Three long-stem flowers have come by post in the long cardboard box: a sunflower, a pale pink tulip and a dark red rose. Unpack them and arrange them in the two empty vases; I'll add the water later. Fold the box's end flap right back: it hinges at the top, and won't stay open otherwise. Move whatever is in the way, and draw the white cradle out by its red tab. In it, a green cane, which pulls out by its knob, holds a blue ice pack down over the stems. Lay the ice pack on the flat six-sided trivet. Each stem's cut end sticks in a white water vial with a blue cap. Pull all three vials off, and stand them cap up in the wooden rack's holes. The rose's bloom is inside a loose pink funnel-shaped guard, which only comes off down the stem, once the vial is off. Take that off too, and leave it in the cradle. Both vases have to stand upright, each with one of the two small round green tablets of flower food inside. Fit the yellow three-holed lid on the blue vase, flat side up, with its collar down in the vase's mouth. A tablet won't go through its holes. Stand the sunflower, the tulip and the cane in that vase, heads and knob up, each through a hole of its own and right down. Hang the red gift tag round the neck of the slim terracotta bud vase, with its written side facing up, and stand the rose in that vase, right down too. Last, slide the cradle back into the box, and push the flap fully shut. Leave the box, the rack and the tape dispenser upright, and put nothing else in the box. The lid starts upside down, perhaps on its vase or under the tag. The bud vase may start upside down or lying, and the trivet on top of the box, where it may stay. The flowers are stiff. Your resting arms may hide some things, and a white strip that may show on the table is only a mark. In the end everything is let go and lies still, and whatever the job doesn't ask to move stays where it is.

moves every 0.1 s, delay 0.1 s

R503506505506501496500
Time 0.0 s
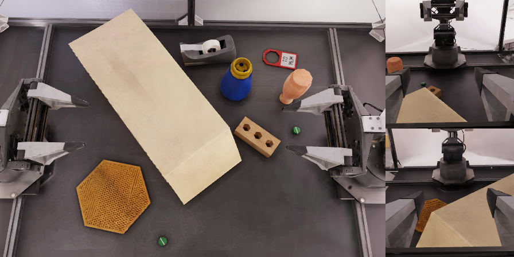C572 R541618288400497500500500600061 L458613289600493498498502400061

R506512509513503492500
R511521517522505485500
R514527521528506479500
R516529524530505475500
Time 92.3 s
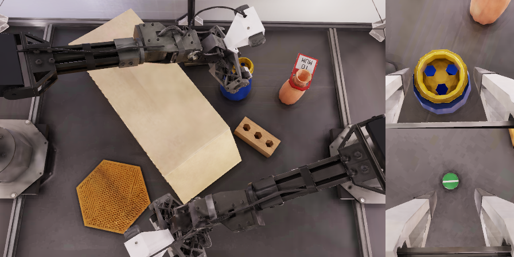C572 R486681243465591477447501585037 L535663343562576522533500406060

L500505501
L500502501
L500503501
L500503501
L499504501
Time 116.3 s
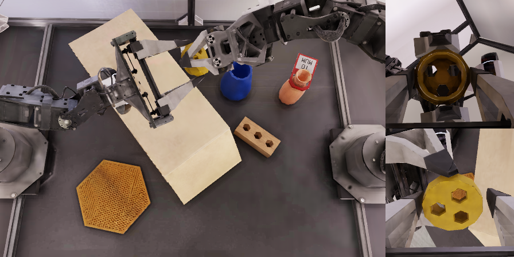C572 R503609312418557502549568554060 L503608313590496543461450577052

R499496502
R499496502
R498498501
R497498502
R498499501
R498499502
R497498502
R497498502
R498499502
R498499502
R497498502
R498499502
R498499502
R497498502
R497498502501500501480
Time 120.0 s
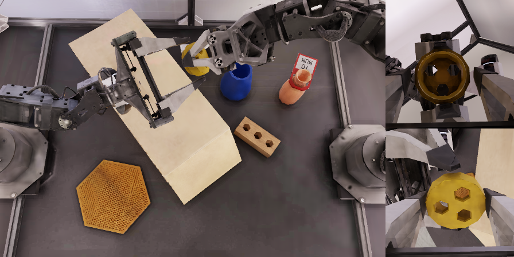C572 R503608312418557502549568555052 L503609314590496543461450577060

R497499502
R498499502
R498501502
R498499502
R498500502
R498501502
R498500502
R499500502
R499500502
R499500502
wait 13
R510498502500500498490 L488500494
R520497505500501496490 L476502487
R528516516500501486490 L462501475503504501500
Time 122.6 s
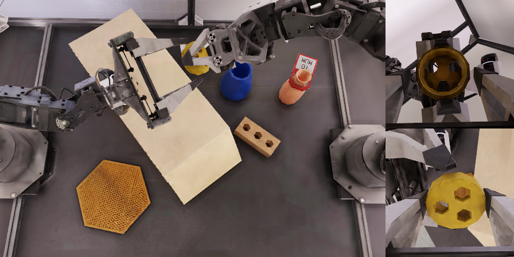C572 R504608313419558502550567555052 L500609313590496544461450577060

R531536524500502478490 L455501468505508503500
R532553531500503471490 L468499463513518508500
R531560534500503468490 L483499461519526512500
R532561534499503467490 L493501462525527518500
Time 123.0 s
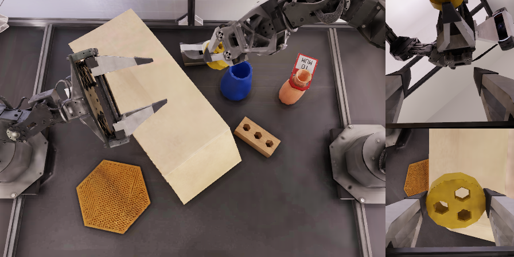C572 R516623323441580504569549553052 L487606299597497524479439576060

R532561534499503467490 L496503466529524521500
R533560534499503467490 L499504472525518518500
R533559534499503467490 L500505480521512515500
R529554529499502472490 L501506485518508513500
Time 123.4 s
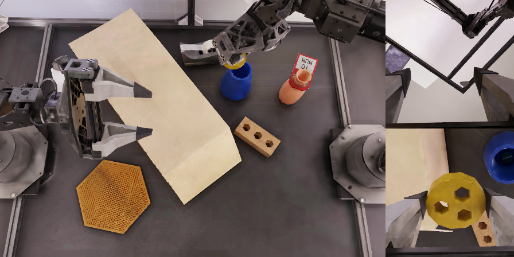C572 R527644335476597504585519550052 L485608289599515501512418556060

R524549524500502477490 L501505485517507513500
R515539514500501486490 L501518480523508518500
R509531506500501493490 L501532475530510524500
R506519501500501496490 L501550476533510528500
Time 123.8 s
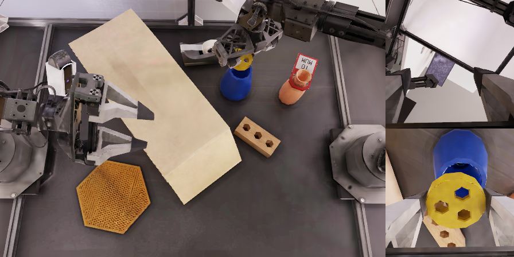C572 R532657341494600503587503549052 L484612284595531497530412537060

R507511498499501497490 L500561478531508529500
R507506497 L500568481532507528500
R507504497 L500569482534507527500
R507504497 L500567483536508524500
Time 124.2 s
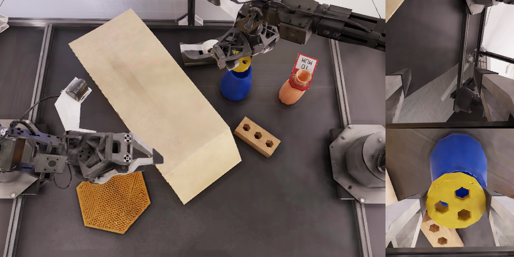C572 R532660342495600504587502549052 L483634276579561506562421499060

R507504498 L500565484537508522500
R507504498 L501561486538508519500
R507504497 L501559486539509517500
R507503497 L501556487541510513500
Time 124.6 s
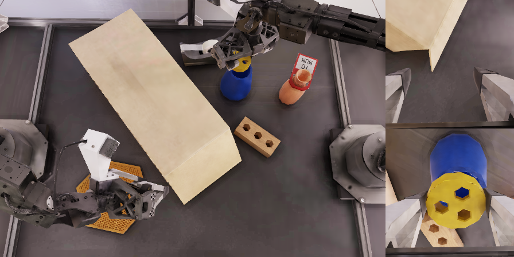C572 R532660342495600504587502549052 L483660268561572533578453458060

R507503497 L501554487541511511500
R507503497 L501549488539512507500
R507503497 L502544489536512505500
R505503498 L502532492528510503500
